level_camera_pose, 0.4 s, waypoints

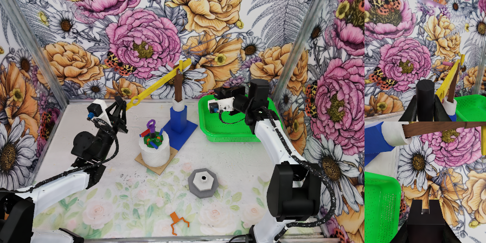R 159 589 644, -49 32 81, -9 -94 32, 36. L -208 536 534, 30 -32 90, 93 -12 -36, 20. Camera 876, 0 76 65, 100 0 0
R540647411451532581491406532036 L448634384530468590593488464020

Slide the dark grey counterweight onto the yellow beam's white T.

R535634414446518582487402513000 L448634384530467590593488464000
